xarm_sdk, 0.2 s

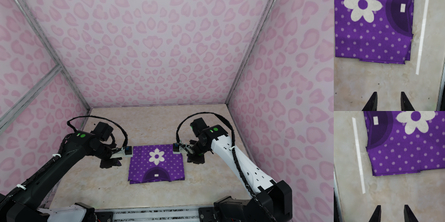R 221 -173 161, 3 33 -94, 99 -10 -1, 29. L 217 172 161, 2 -33 -95, -100 -8 1, 29. Camera -67 -64 832, 67 -1 -74, -3 -100 -2
right.set_servo_cartesian([221.0, -173.1, 161.1, -179.5, -19.2, 84.1])
right.set_gripper_position(261)
left.set_servo_cartesian([217.5, 172.1, 160.9, 179.3, -19.0, -84.9])
left.set_gripper_position(266)

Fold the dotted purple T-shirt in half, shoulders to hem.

right.set_servo_cartesian([220.0, -172.1, 160.9, -179.2, -19.4, 84.7])
right.set_gripper_position(269)
left.set_servo_cartesian([217.0, 172.5, 160.9, 179.2, -19.3, -84.8])
left.set_gripper_position(271)
